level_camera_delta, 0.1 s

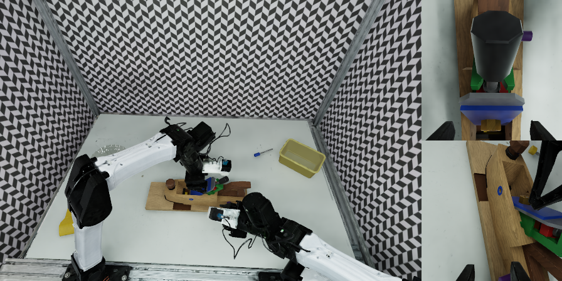R 44 701 286, -64 60 48, 24 -44 87, 33. L -16 685 394, 31 95 -3, -4 -1 -100, 68. Camera 817, 1 76 65, 100 -1 0

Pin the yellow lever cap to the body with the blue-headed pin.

R500458519492513500501 L458476524501487502499
